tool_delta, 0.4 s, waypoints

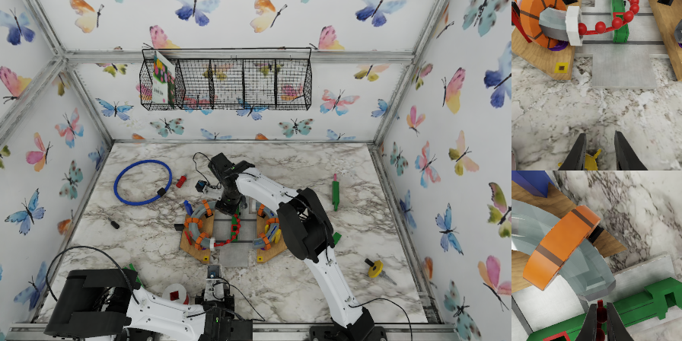R -99 829 507, -24 96 15, 36 -6 93, 12. L -104 844 251, 0 62 78, 100 -1 0, 28. Camera 883, 0 78 63, 100 0 0

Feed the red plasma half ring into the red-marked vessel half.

R514502489500506498488 L500500500500500500501
